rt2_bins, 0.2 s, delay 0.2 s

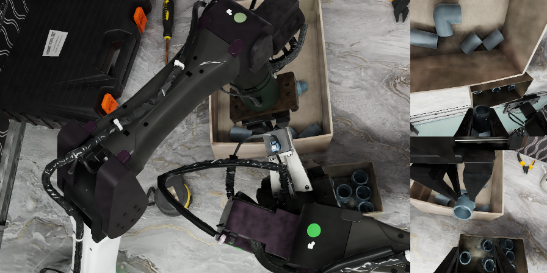R 208 -28 174, 76 -1 -65, 18 -96 23, 42. L 289 0 157, -19 -28 -94, 11 -96 26, 22. Camera -1 -5 868, 35 16 -92, 6 -99 -15

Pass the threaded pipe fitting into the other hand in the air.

0 128 129 128 128 128 130 140 128 128 127 127 128 127 224
